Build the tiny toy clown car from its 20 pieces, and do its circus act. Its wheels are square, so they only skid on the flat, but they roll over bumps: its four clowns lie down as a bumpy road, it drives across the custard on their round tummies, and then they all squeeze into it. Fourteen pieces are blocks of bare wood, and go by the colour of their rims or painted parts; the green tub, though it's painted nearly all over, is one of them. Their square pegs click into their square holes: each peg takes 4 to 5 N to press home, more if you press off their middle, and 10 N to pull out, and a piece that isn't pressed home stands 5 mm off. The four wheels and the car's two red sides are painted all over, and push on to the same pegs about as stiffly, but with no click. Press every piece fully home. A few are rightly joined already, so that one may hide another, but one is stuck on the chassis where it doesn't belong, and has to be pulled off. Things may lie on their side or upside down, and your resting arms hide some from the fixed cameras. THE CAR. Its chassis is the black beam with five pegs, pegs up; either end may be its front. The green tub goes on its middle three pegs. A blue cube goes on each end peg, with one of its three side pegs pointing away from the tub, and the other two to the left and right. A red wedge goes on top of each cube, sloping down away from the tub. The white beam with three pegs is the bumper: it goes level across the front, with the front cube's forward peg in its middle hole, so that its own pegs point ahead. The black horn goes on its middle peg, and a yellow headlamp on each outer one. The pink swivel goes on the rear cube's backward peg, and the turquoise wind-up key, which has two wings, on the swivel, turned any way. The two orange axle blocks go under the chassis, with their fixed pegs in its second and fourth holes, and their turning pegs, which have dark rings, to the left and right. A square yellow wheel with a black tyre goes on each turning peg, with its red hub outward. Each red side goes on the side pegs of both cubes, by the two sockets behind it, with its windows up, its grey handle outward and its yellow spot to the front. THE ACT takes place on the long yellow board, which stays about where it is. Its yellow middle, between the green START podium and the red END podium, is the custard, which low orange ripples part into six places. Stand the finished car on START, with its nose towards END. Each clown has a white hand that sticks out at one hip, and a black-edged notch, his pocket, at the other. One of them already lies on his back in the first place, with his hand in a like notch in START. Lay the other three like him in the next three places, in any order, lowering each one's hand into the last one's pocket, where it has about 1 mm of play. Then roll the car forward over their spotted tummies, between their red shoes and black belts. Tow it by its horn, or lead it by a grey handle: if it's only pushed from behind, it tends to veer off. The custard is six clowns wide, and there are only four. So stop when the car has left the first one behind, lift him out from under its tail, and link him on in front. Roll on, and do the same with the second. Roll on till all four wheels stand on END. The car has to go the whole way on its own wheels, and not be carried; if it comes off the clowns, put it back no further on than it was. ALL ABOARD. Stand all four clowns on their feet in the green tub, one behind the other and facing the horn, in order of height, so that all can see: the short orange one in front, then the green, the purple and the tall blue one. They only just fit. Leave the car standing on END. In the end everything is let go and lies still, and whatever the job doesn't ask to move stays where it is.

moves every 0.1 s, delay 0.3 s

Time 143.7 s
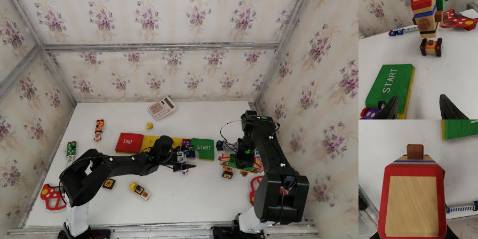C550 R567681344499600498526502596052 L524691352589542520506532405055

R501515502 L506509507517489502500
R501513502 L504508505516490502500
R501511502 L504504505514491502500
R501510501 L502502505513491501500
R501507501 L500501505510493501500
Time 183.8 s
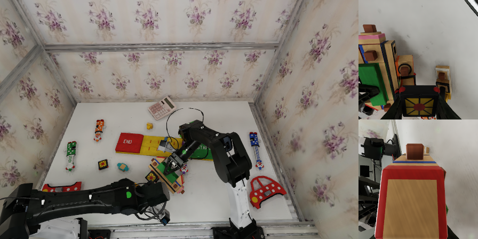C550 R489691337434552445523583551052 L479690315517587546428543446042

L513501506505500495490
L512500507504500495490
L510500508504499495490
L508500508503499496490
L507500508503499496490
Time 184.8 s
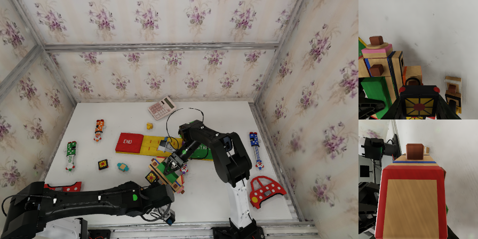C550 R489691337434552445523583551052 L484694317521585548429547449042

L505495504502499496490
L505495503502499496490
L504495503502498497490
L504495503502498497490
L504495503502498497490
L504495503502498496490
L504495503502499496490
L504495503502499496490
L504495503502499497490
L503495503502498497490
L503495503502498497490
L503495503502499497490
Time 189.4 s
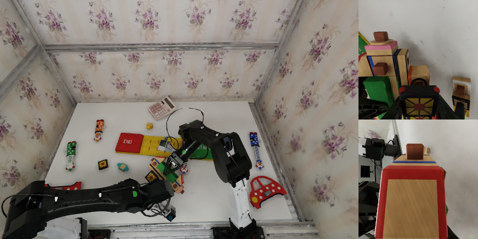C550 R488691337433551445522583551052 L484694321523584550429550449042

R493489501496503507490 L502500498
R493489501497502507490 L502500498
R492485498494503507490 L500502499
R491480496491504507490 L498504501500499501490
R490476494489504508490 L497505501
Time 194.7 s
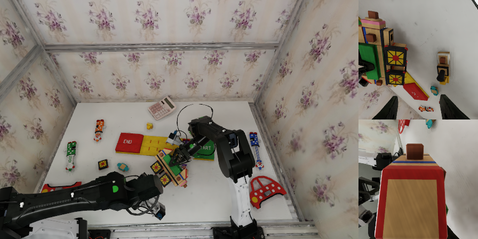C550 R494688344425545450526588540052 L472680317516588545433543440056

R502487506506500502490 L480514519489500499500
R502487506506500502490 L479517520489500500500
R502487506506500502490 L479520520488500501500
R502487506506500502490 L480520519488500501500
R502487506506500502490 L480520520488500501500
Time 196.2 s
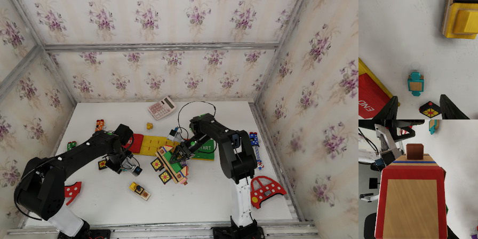C550 R495684346424545453525587544052 L439703350501600507449507414056

L497501500495501499500
L497502500495500500500
L497502501494500500500
L499500499495500500500
L500500498496501499500
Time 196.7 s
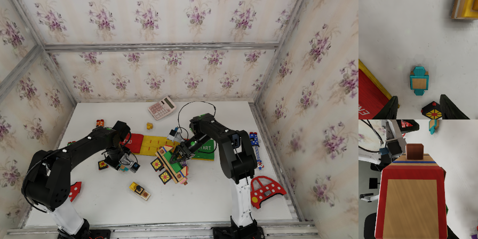C550 R495684346424545453525587544052 L437705353501600504450504414056

L500502496497501499500
L501503496497501499500
L501503496497501499500
L501503495496501499500
L501502494496500499500
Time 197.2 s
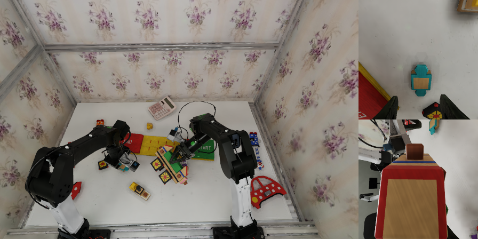C550 R495684346424545453525587544052 L435707355501600502450502413056

L501501494497500499500
L502500494497500499500
L502500494497500499500
L502500493497500499500
L502500493497500499500
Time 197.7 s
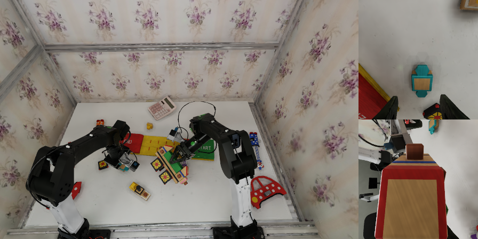C550 R495684346425546453525586544052 L436707355501600502450502413056

L502500493497500499500
L502500493497500499500
L502500493496500499500
L501500493497500500500
L500500494497500500500
L500500494
L500500494
L500500494
L500500494
L500500494
L500500495
L500500496
L500500498
hold
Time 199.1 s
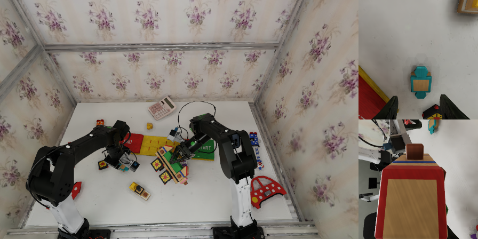C550 R495684346425546453525586544052 L436707354502600501450501413056

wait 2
L502506499500501500500
L504513498
L503518499
L503521502
L503518505
L503515506
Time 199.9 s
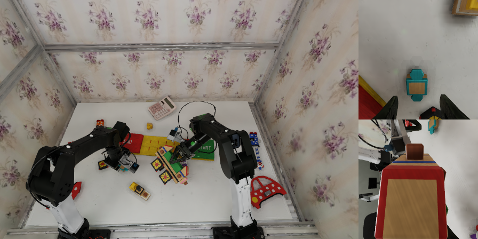C550 R495684346425546453525586544052 L435709352501600498450499413056

L503512506
L503511506
L503508505
L503505505
L503504504
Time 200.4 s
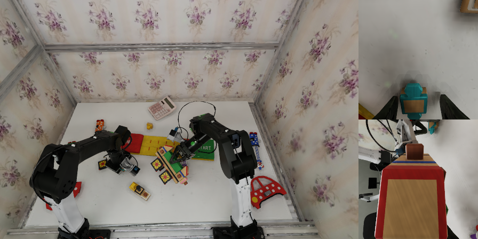C550 R495684346425546453525586544052 L435715352501600498450499414056

L503504504
L502504504502501500460
L503504504502501500460
L501504502501501501464
L501504502501501500469
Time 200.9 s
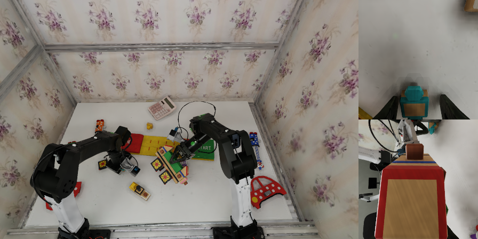C550 R495684346425546453525586544052 L436716352501600498450499414046

L502504503501501500469
L502504502501500500469
L501504502
L502504502
L502504502
L502504502
L502500502
L502497502
L501485502
L501473502
L506460499503502502490
L511450497507503503490
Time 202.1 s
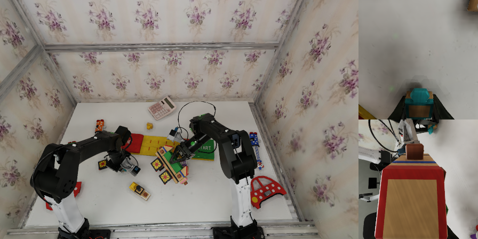C550 R495684346425546453525586544052 L436716352501600499450499414032

L510453495508503504490
L510454491510502506490
L510456490511502508490
L511456489512502509490
R497500501497502498490 L515453489515503509490
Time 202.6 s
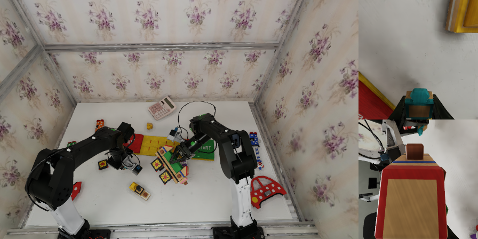C550 R495684346425546453525586544052 L441703350499600503445502416032

R494500502493504495490 L513452489516502509490
R491501503491505494490 L512453489516501509490
R489501504488507492490 L512454489517501508490
R488504504485508490490 L513454489519501507490
R489506505484509490490 L512456489519500506490
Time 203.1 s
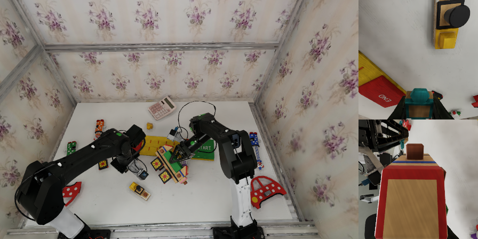C550 R494684347424546454527587542052 L449691344491599514438506422032

R489507506483510489490 L514456489521501504490
R488508507481511488490 L516456489522501503490
R489507506483510489490 L513461492521500501490
R487506507482511488490 L515462491523500498490
R486507507481512487490 L518462490525501496490
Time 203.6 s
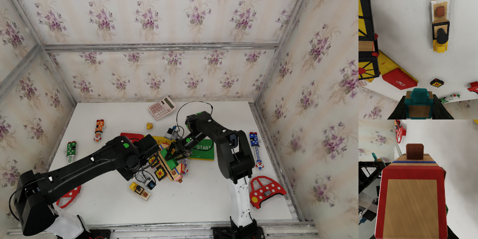C550 R490683349425547454540588525052 L459679335486593534429514431031

R489506506485510490490 L512467496521500496490
R488508507483510489490 L515467495522501494490
R487508508481511487490 L517466495524501492490
R485508510479513486490 L520465493525502491490
R484508508478513485490 L520467493524502491490
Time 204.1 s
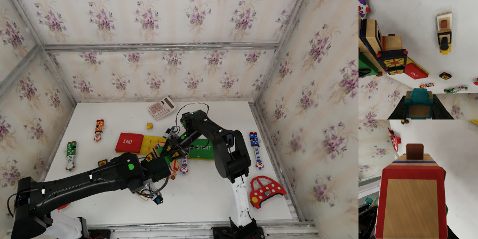C550 R486683351425548454551586506052 L467672328489586550424525440031

R485508507477514484490 L514471499520499491490
R484508509477514484490 L510473503518498491490
R486508508479513485490 L508476504515498492490
R488508507481512486490 L508478504514499493490
R491508505484509488490 L506486513511498493490
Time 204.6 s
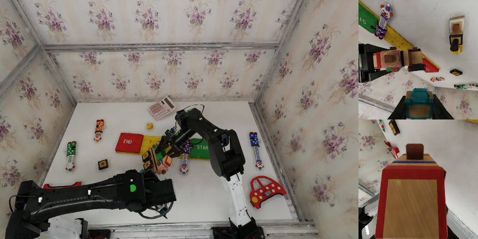C550 R480684355426549454562576481052 L474667322496575566421539452031

R494508504488507490490 L504493522510497494490
R496509503490505492490 L502499526508497494490
R498509500492504494490 L500497523508498496490
R498509500493503494490 L503494519507499495490
R497509500494503495490 L504492517507500495490
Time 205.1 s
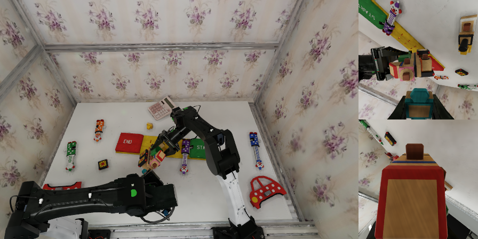C550 R476684358426549454567563461052 L475667324498570572423544455031

R497509501495503495490 L503492517507500495490
R497509501495502496490 L501492516506500495490
R498509502496502496490 L502489513506499495490
R498509502497501497490 L502488512506499494490
R499508501498501497490 L502489512506499494490
